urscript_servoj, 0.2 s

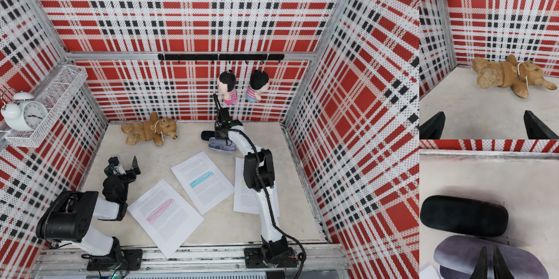R joints 17 138 125 -44 9 13, 580 -149 91, 55 1 -84, 4 -100 1, 9. L joints -2 91 13 76 -11 -3, 376 325 147, 99 16 -5, 16 -99 4, 91. Camera -112 -52 899, 63 -2 -78, -2 -100 1
servoj([0.2976, 2.4100, 2.1799, -0.7630, 0.1569, 0.2206]) # right
rq_move(230) # right
servoj([-0.0337, 1.5868, 0.2289, 1.3239, -0.1942, -0.0564]) # left
rq_move(2) # left

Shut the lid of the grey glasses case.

servoj([0.3021, 2.3635, 2.0422, -0.6766, 0.1426, 0.2328]) # right
rq_move(233) # right
rq_move(0) # left
